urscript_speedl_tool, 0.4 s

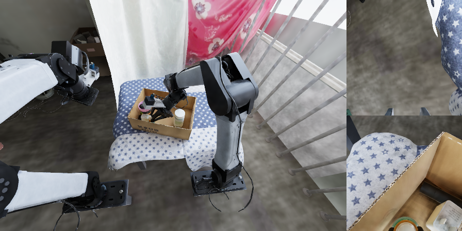R -79 491 342, -69 62 -36, -46 0 89, 20. L -340 387 358, -32 86 40, 91 40 -13, 27. Camera 580, 3 80 59, 100 -4 0

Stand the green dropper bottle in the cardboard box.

speedl(in_tool([0.018, 0.018, 0.032, 0.00, 0.00, 0.00]), a=5) # right
rq_move(231) # right
speedl(in_tool([0.000, 0.000, 0.000, 0.00, 0.00, 0.00]), a=5) # left
rq_move(183) # left
